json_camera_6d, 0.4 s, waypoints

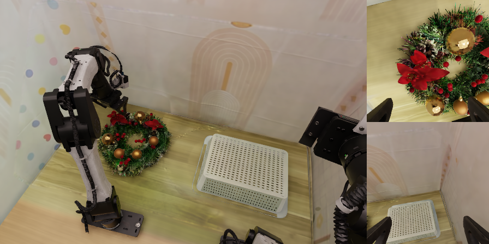R 287 10 381, 40 -35 84, 89 37 -27, 94. L -272 -52 856, 13 59 80, 87 32 -37, 93. Camera 801, 0 -60 -80
{"right": {"position": [0.287, 0.010, 0.381], "rotation": [0.220, -0.859, -0.462, 0.888, 0.372, -0.269], "gripper": 0.094}, "left": {"position": [-0.272, -0.052, 0.856], "rotation": [0.476, -0.743, 0.470, 0.870, 0.322, -0.373], "gripper": 0.093}}

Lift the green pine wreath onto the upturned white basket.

{"right": {"position": [0.287, 0.011, 0.381], "rotation": [0.219, -0.859, -0.464, 0.888, 0.372, -0.269], "gripper": 0.094}, "left": {"position": [-0.288, -0.034, 0.865], "rotation": [0.564, -0.667, 0.487, 0.808, 0.325, -0.491], "gripper": 0.094}}
